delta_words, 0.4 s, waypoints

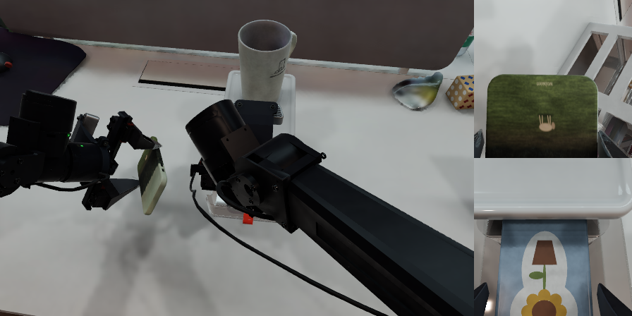R 27 456 310, 9 76 64, 99 -1 -12, 79. L -161 486 342, 57 68 46, 48 -73 48, 74. Camera 601, 0 81 59, 100 0 0

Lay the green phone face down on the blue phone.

R left 3 up 30 near 18 tipnear 1 open 9 L right 20 up 46 near 22 tipaway 6 tipright 20 close 20
